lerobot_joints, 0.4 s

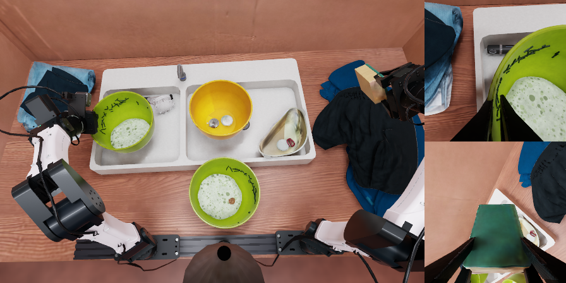R joints -33 86 105 -71 -32 34, 338 -370 369, 72 16 -68, -55 -48 -69, 55. L joints 33 103 72 -26 26 31, 412 430 147, 65 -10 -75, -12 -99 3, 7. Camera 3 19 887, 38 2 -93, -3 -100 -4
{"right_j1.pos": -32.6, "right_j2.pos": 86.4, "right_j3.pos": 104.9, "right_j4.pos": -71.5, "right_j5.pos": -31.7, "right_j6.pos": 34.2, "right_grip.pos": 60, "left_j1.pos": 33.0, "left_j2.pos": 103.2, "left_j3.pos": 71.7, "left_j4.pos": -25.6, "left_j5.pos": 26.1, "left_j6.pos": 31.1, "left_grip.pos": 7}

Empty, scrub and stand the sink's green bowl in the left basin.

{"right_j1.pos": -32.6, "right_j2.pos": 86.4, "right_j3.pos": 104.9, "right_j4.pos": -71.5, "right_j5.pos": -31.7, "right_j6.pos": 34.2, "right_grip.pos": 16, "left_j1.pos": 32.9, "left_j2.pos": 103.9, "left_j3.pos": 69.9, "left_j4.pos": -25.2, "left_j5.pos": 27.1, "left_j6.pos": 30.9, "left_grip.pos": 0}
